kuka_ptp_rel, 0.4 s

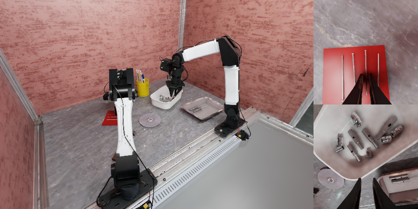R joints 22 105 82 -61 2 42, 338 -172 103, 12 0 -99, -33 -94 -4, 28. L joints -25 140 113 -57 -30 -78, 473 165 17, 28 42 -87, 81 -59 -2, 17. Camera -270 375 561, 69 -47 -55, -57 -82 0

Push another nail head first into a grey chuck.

R: PTP_REL {A1 0.52, A2 6.56, A3 5.75, A4 1.97, A5 -0.48, A6 -16.77}
R: GRIP(28.7)
